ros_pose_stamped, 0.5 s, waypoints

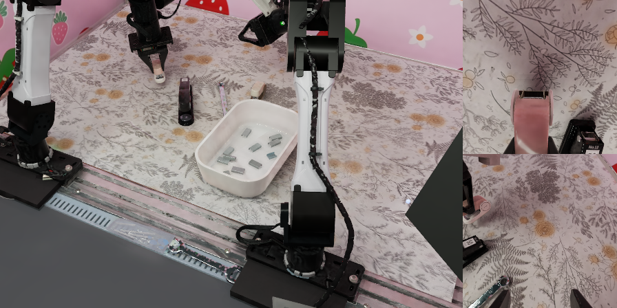R 485 32 139, 12 83 -55, 99 -16 -3, 49. L 362 229 59, 8 -5 -100, 63 -77 8, 22. Camera -535 -444 795, 65 34 -69, 45 -89 -2
right_pose: {position: {x: 0.4848, y: 0.0322, z: 0.1394}, orientation: {x: -0.674, y: -0.565, z: -0.355, w: 0.317}}
right_gripper: {position: 0.0486}
left_pose: {position: {x: 0.3625, y: 0.2286, z: 0.0585}, orientation: {x: 0.940, y: 0.337, z: 0.029, w: 0.035}}
left_gripper: {position: 0.0220}

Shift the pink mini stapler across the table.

right_gripper: {position: 0.0475}
left_pose: {position: {x: 0.3966, y: 0.2240, z: 0.0522}, orientation: {x: 0.836, y: 0.548, z: 0.010, w: 0.027}}
left_gripper: {position: 0.0120}
